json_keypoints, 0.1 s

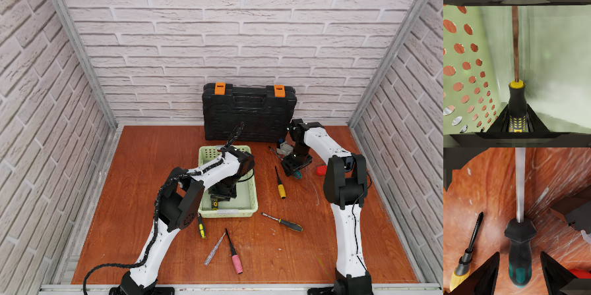R 464 -240 15, -1 -1 -100, 54 -84 0, 61. L 327 85 31, -2 35 -94, 0 -94 -35, 25. Camera -129 64 891, 64 0 -77, -1 -100 0
{"right": {"points": [464.9, -239.8, 135.1, 441.8, -206.3, 15.2, 485.3, -274.7, 15.1]}, "left": {"points": [329.5, 43.3, 143.3, 327.5, 64.4, 23.1, 327.4, 106.3, 38.8]}}

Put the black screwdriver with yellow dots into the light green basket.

{"right": {"points": [464.8, -239.8, 135.5, 453.3, -224.6, 15.5, 473.6, -256.4, 15.4]}, "left": {"points": [330.4, 42.3, 144.0, 327.5, 56.2, 21.2, 327.5, 112.5, 42.2]}}
